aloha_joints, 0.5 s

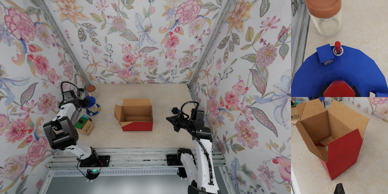R joints -9 42 51 -56 -54 -41, 196 -199 257, 52 73 -43, 81 -58 -1, 0. L joints 25 96 70 -22 17 18, 430 446 143, 70 -1 -72, 0 -100 1, 30. Camera -121 -50 881, 63 -1 -78, -2 -100 0
[0.431, 1.673, 1.218, -0.390, 0.305, 0.307, 0.32, -0.159, 0.733, 0.883, -0.970, -0.941, -0.710, 0.00]

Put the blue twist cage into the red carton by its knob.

[0.352, 1.601, 1.596, -0.632, 0.250, 0.224, 0.00, -0.160, 0.727, 0.884, -0.962, -0.973, -0.710, 0.00]
